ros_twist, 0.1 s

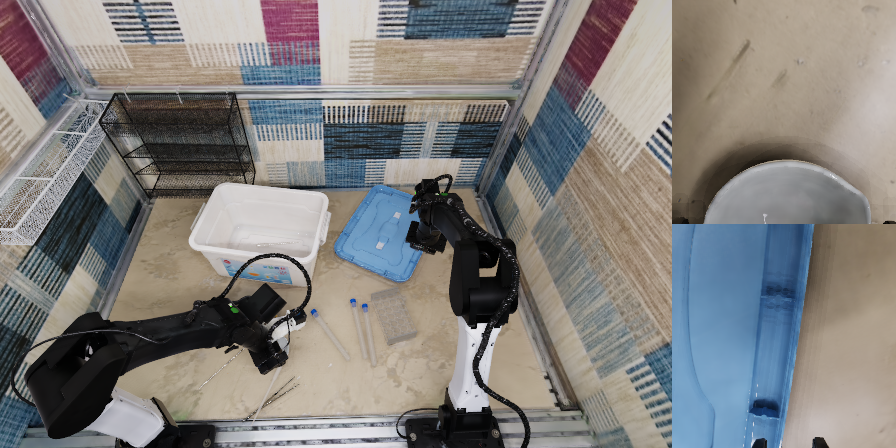R 450 -312 67, 21 -9 -97, -39 -92 0, 21. L 194 93 28, 12 -22 -97, -87 -49 0, 82. Camera -122 -53 886, 63 -2 -77, -3 -100 0

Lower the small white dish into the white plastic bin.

right_twist: {linear: {x: 0.000, y: 0.000, z: 0.000}, angular: {x: 0.00, y: 0.00, z: 0.00}}
right_gripper: {position: 0.022}
left_twist: {linear: {x: -0.001, y: -0.004, z: -0.003}, angular: {x: 0.00, y: 0.00, z: 0.00}}
left_gripper: {position: 0.083}
